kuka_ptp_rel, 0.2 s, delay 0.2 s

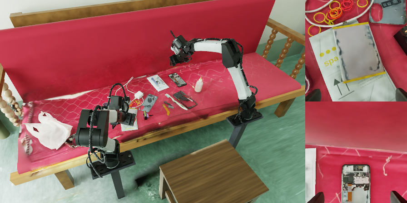R joints 24 127 110 -41 12 17, 521 -198 123, 56 4 -83, 7 -100 1, 77. L joints -26 63 18 -6 10 10, 229 255 45, 48 -43 -76, -64 -76 2, 87. Camera -549 413 925, 67 -27 -69, -38 -93 0

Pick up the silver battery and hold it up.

R: GRIP(77.3)
L: PTP_REL {A1 -3.38, A2 0.57, A3 -2.80, A4 5.34, A5 -4.21, A6 -2.99}
L: GRIP(87.4)
